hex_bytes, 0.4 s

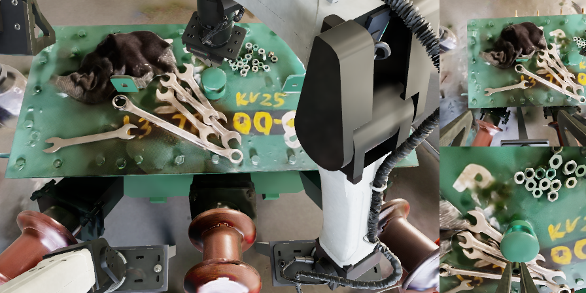R -4 459 345, -3 100 9, 94 6 -35, 10. L -241 246 220, 0 88 47, 100 0 0, 94. Camera 558, 2 94 33, 100 -2 0

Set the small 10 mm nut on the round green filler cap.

7EF80B8757BC7DD7FCF3A800800800800800800000
